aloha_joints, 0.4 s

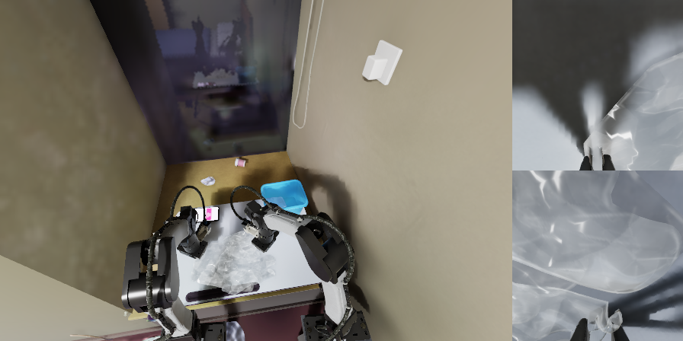R joints 35 115 75 -51 -3 -13, 284 -24 16, -5 2 -100, 73 -68 -5, 18. L joints 5 100 54 -45 1 29, 271 249 14, -3 -2 -100, -42 -91 3, 9. Camera -56 29 877, 66 -4 -75, -6 -100 0
[0.083, 1.751, 0.936, -0.786, 0.017, 0.513, 0.09, 0.608, 2.013, 1.306, -0.892, -0.051, -0.224, 0.19]

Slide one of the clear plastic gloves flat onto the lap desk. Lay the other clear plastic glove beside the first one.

[0.315, 1.509, 0.737, -0.811, 0.003, 0.308, 0.00, 0.592, 2.000, 1.351, -0.924, -0.001, -0.508, 0.00]
